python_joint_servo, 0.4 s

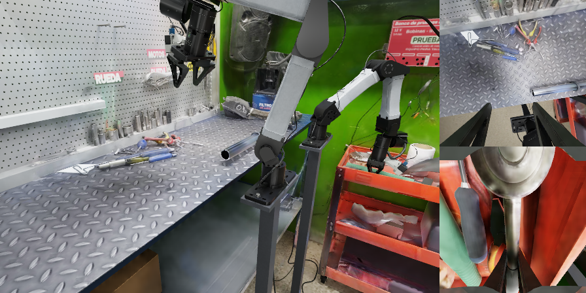R joints -135 141 59 -13 0 48, -217 -443 -193, 5 4 -100, 6 100 5, 17. L joints 20 73 88 -84 12 27, 246 282 267, 41 -7 -91, -17 -99 0, 65. Camera -231 826 352, 53 -77 -36, -83 -56 0
right.servo_j([-2.363, 2.455, 1.035, -0.218, -0.005, 0.834])
right.gripper.move(0.017)
left.servo_j([0.352, 1.273, 1.542, -1.466, 0.205, 0.479])
left.gripper.move(0.065)

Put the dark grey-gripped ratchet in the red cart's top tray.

right.servo_j([-2.355, 2.450, 1.068, -0.208, -0.008, 0.833])
right.gripper.move(0.000)
